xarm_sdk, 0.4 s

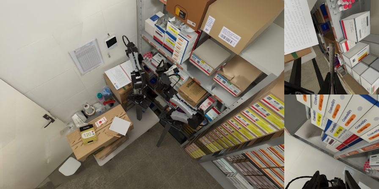R 187 70 448, 90 42 13, 31 -40 -86, 43. L 234 296 223, 42 -17 -89, 74 -51 44, 7. Camera -493 -194 1407, 37 24 -90, 55 -84 0
right.set_servo_cartesian([187.0, 70.4, 447.7, -81.5, -29.3, -69.2])
right.set_gripper_position(392)
left.set_servo_cartesian([234.1, 295.8, 222.9, 153.8, -5.1, 58.1])
left.set_gripper_position(64)

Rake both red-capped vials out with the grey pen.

right.set_servo_cartesian([187.0, 70.4, 447.8, -81.4, -29.3, -69.2])
right.set_gripper_position(380)
left.set_servo_cartesian([265.1, 233.7, 328.5, 136.3, 4.7, 66.0])
left.set_gripper_position(0)
